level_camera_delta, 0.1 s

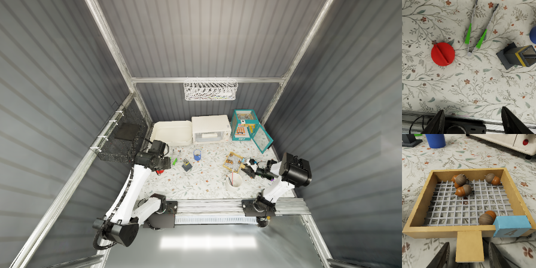R 322 864 373, -76 43 49, 55 1 83, 45. L -237 676 308, -5 94 33, 98 -1 17, 60. Camera 882, -1 77 63, 100 1 0

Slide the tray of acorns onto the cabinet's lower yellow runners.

R499499502502499500499 L500500500500500500499
